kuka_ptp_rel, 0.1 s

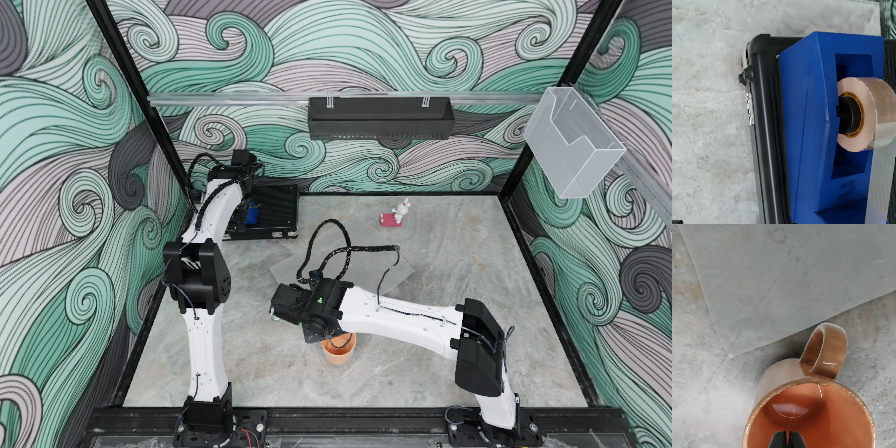R joints 70 116 103 -71 18 55, 189 64 136, 35 -1 -94, 22 -97 10, 0. L joints -3 129 125 -66 -25 -89, 517 346 165, 35 40 -84, 93 -6 36, 96. Camera -128 36 876, 64 1 -76, 0 -100 -1

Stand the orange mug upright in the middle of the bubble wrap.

R: PTP_REL {A1 0.64, A2 0.24, A3 -0.04, A4 0.16, A5 0.21, A6 1.53}
R: GRIP(40.0)
L: GRIP(96.2)
